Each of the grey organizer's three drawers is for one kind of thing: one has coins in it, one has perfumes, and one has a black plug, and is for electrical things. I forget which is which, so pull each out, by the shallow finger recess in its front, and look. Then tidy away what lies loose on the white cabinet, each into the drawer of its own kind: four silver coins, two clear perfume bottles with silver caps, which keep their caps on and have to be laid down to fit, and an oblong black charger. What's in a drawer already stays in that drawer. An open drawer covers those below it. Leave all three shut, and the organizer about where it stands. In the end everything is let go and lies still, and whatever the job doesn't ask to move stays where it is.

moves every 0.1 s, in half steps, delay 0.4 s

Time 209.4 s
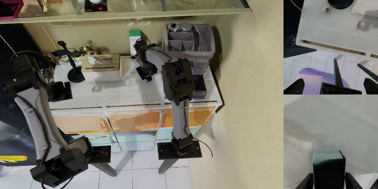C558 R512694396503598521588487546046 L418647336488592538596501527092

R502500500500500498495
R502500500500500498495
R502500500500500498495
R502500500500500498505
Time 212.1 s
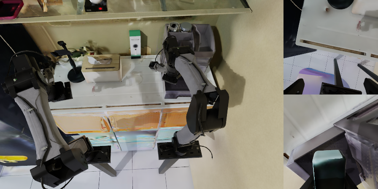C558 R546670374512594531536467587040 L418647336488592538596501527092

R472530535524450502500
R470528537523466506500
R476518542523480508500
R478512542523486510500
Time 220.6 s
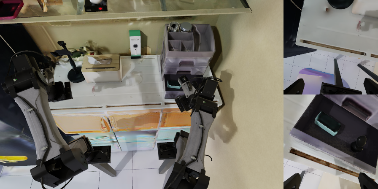C558 R559672350497573568591474532091 L418647336488592538596501527092

R507542515517532532500
R506554541522520522500
R505542551523512514500
R505514565525506507500
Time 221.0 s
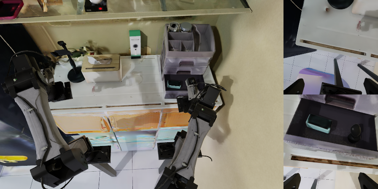C558 R561674347501570572599490509091 L418647336488592538596501527092

R506488577528502501500
R507482587530502497500
R511486588530504497500
R516482594535508494500
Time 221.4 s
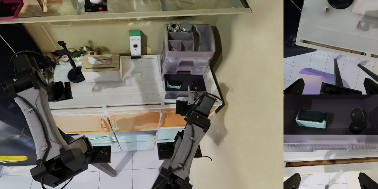C558 R561684350501565576600500499091 L418647336488592538596501527092

R520476603539508494500
R519470611543508492500
R521462611547508491500
R519454586543508490500
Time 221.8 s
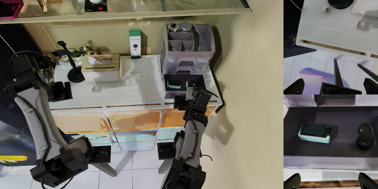C558 R559686361497558581600503502091 L418647336488592538596501527092

R518446578543508488500
R515446572541508490500
R511460567535506492500
R510462557531506493500
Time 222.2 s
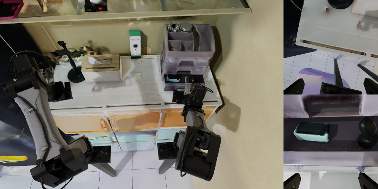C558 R560690373496551586600505501091 L418647336488592538596501527092

R510460543527506493500
R510460541525508493500
R508464539523506494500
R508472539519506494500
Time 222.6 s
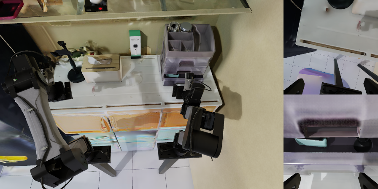C558 R561688381498541591600503501091 L418647336488592538596501527092

R508472539519506494500
R508470541519506494500
R508470543521506496500
R508468537519506496500
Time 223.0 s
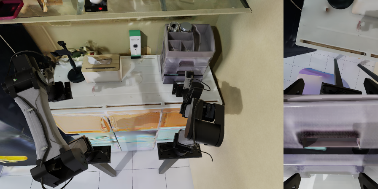C558 R561687384499536593600502501091 L418647336488592538596501527092

R509468531517506496500
R507466527515506495500
R507470525513506495500
R507472525513506495500
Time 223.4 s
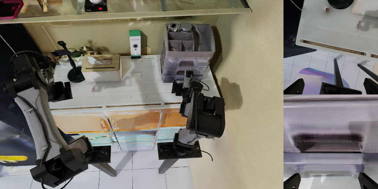C558 R561687386499533594600502501091 L418647336488592538596501527092

R508472523513506495500
R508474523513504495500
R508474523511504495500
R506476523511504495500
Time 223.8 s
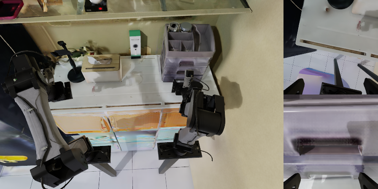C558 R561687387499532595600502500091 L418647336488592538596501527092

R506476523511504495500
R506478523511504495500
R506476523511504495500
R506476523511504495500
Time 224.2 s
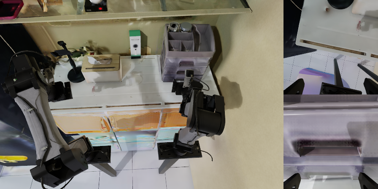C558 R561686387499531595600502500091 L418647336488592538596501527092

R506478523511504495500
R506478521511504495500
R506478521511504495500
R506478521511504495500
R506478521509504495500
R506478521509504495500
R506480521509504495500
R505480527509504495500
R507480531509504495500
R506480535508504497500
R506480535508504497500
R505482529508504497500
R504484524508504497500
R504484522508504497500
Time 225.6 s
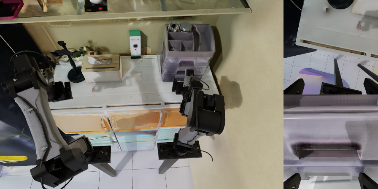C558 R562685388499530595600502500091 L418647336488592538596501527092

R504482522508504497500
R502480522509504495500
R502480522509504495500
R502480522508504497500
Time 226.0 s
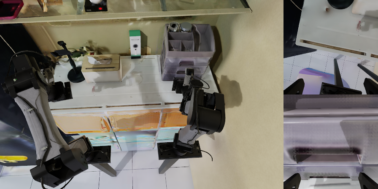C558 R562686389499530595600502500091 L418647336488592538596501527092

R502480522508504497500
R502480522508504497500
R502480522508504497500
R504480522508504497500
R502480522508504497500
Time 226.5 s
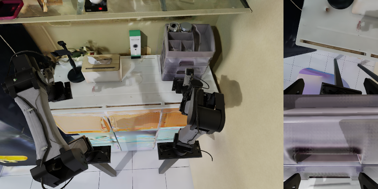C558 R562686389500531595600501500091 L418647336488592538596501527092

R502480522508504497500
R503480494504504496500
R501480466500502496500
R502474438496502496500
R502480420490502497500
R501494414482502498500
R495506413476498502500
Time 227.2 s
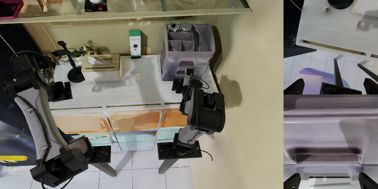C558 R562684388500529596600501500091 L418647336488592538596501527092

R493520415472498503500
R492530423467496505500
R488536436467494505500
R489528449471494505500
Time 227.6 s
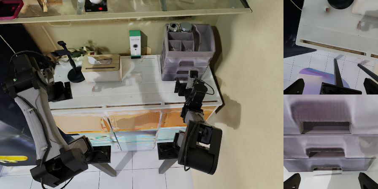C558 R563672376504525597600498496091 L418647336488592538596501527092

R490508463479494504500
R491492471488494501500
R492488479492496499500
R494486481494496499500
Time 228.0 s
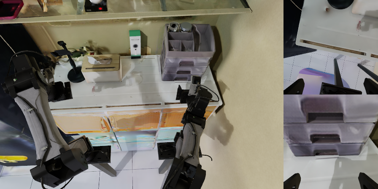C558 R563674365504535594600500496091 L418647336488592538596501527092

R497484486494496497500
R499478486
R499474488
R497476492
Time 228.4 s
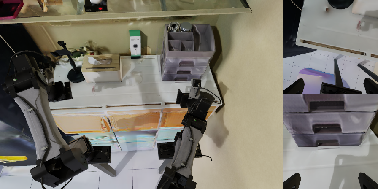C558 R562675360502539592600501497091 L418647336488592538596501527092

R496480496
R496480502
R500482504
R502478504
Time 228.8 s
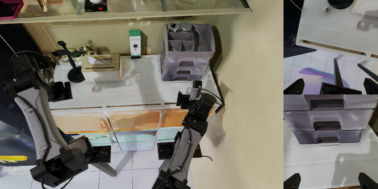C558 R562673358503541591600501496091 L418647336488592538596501527092

R501478506
R501478506
R501476506
R503476506
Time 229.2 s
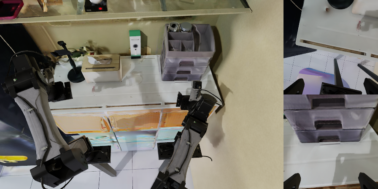C558 R562674357502541591600501497091 L418647336488592538596501527092

R503476506
R503478506
R501476506
R501476506
R503476506
R503478506
R503476506
R503478506
R501478506
R503476506
R503478506
R503478506
R503478506
R503478506
R503478506
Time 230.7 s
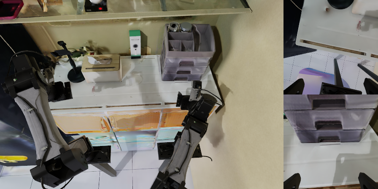C558 R562673357502541591600501498091 L418647336488592538596501527092

done
